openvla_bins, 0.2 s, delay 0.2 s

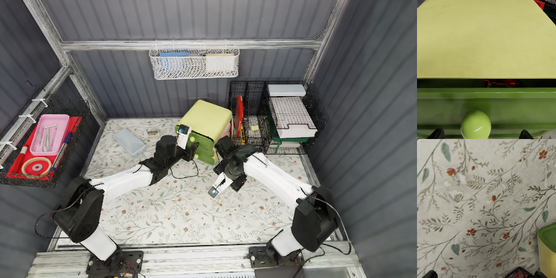R 76 166 810, -12 47 87, -72 -65 25, 76. L -76 12 866, 46 -42 78, 87 39 -31, 56. Camera 877, 0 -63 -78

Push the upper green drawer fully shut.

128 128 128 128 128 128 217 133 121 133 128 128 128 157
